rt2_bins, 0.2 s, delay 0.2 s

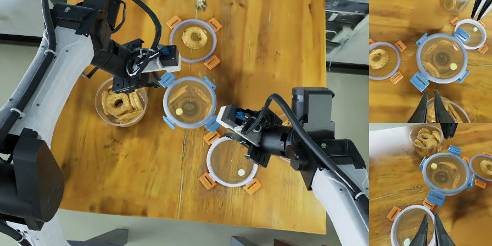R 301 -89 104, 24 68 -69, 95 -31 2, 9. L 399 76 111, -5 -60 -80, -100 -1 7, 9. Camera 155 2 782, 23 1 -97, 7 -100 1

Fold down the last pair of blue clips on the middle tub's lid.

0 128 127 128 128 127 128 233 133 126 127 130 129 113 233
